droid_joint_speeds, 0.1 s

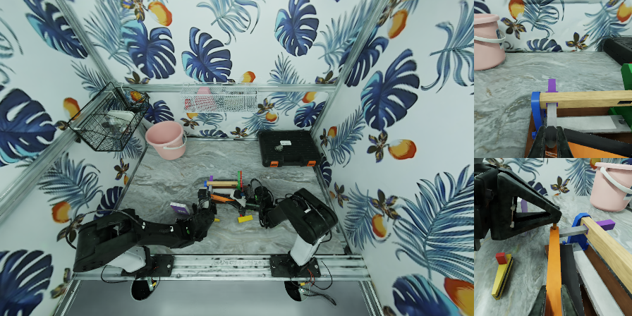R joints 30 103 23 61 -42 -19, 261 -24 82, 25 94 -24, 97 -24 8, 14. L joints -58 93 26 43 -60 -21, 277 75 120, 98 -2 -22, -2 -100 1, 12. Camera -56 -61 808, 63 0 -78, 0 -100 0

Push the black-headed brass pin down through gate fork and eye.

[0.00, -0.02, 0.00, 0.04, 0.01, 0.00, 1.00, 0.00, 0.15, -0.04, 0.26, -0.03, 0.03, 1.00]
